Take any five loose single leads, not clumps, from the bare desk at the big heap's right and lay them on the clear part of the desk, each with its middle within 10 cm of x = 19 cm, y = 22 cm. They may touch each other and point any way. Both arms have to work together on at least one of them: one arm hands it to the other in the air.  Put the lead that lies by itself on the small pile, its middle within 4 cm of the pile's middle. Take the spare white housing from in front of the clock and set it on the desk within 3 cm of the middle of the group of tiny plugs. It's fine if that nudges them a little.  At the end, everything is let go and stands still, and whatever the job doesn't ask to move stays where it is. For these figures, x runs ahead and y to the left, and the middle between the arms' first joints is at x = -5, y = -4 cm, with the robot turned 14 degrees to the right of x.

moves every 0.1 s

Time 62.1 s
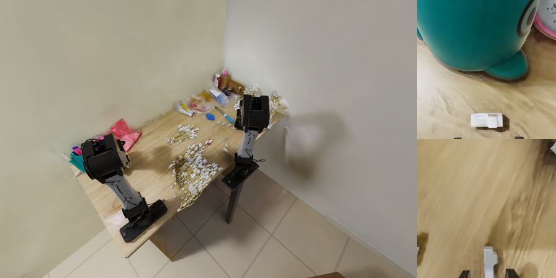C549 R554707449515590541594500467027 L364706377430566528538501593038

R504517505501500500500 L489515506501501500500
R503508503 L493507503
R502505499 L496504500
R501503497 L498503498
R501502498 L499502498
R501502497 L499502498
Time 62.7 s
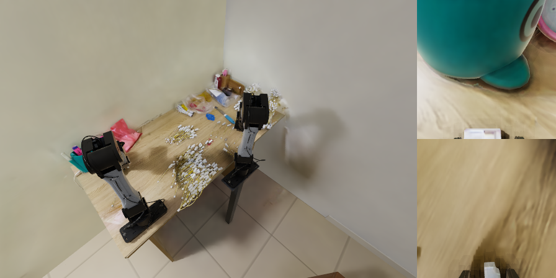C549 R555710450515589542594500467027 L362708379429565529538500593038

R501502497 L499502499
R501502497 L499502499
R501502497
R501502498
R500502497
